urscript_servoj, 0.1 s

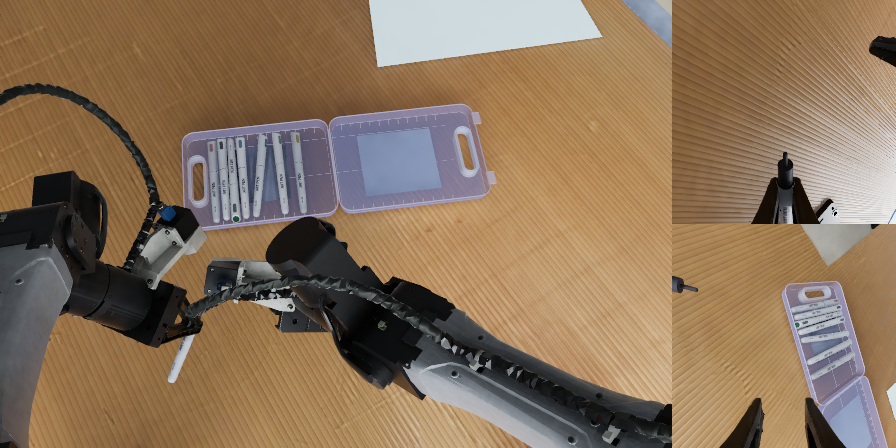R joints 45 92 57 -11 5 -40, 320 62 115, 56 42 -71, 82 -26 50, 31. L joints 5 96 68 -71 28 36, 266 173 98, -8 -49 -87, -46 -76 46, 11. Camera 76 22 798, 39 -4 -92, -10 -99 0
servoj([0.7778, 1.5976, 0.9977, -0.1879, 0.0944, -0.7000]) # right
rq_move(169) # right
servoj([0.0893, 1.6707, 1.1946, -1.2336, 0.4972, 0.6209]) # left
rq_move(224) # left

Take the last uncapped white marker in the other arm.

servoj([0.8487, 1.4809, 0.8674, -0.0371, 0.0955, -0.8892]) # right
rq_move(167) # right
servoj([0.0830, 1.6558, 1.2061, -1.2389, 0.5267, 0.6080]) # left
rq_move(255) # left
